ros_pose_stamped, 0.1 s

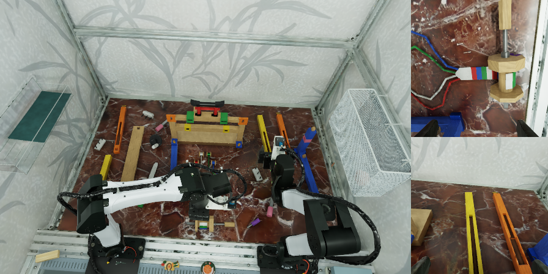R 387 -279 131, 96 -6 -29, -3 -99 10, 92. L 130 -2 137, 13 -11 -99, -99 5 -14, 72. Camera -155 -23 967, 57 3 -82, 6 -100 0
right_pose: {position: {x: 0.3869, y: -0.2792, z: 0.1313}, orientation: {x: 0.802, y: 0.017, z: 0.595, w: 0.049}}
right_gripper: {position: 0.0918}
left_pose: {position: {x: 0.1298, y: -0.0020, z: 0.1370}, orientation: {x: -0.684, y: 0.724, z: -0.085, w: 0.011}}
left_gripper: {position: 0.0716}

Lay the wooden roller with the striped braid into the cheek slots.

right_pose: {position: {x: 0.3869, y: -0.2792, z: 0.1314}, orientation: {x: 0.802, y: 0.017, z: 0.596, w: 0.049}}
left_pose: {position: {x: 0.1084, y: 0.0162, z: 0.1155}, orientation: {x: -0.709, y: 0.705, z: -0.011, w: 0.026}}
left_gripper: {position: 0.0717}
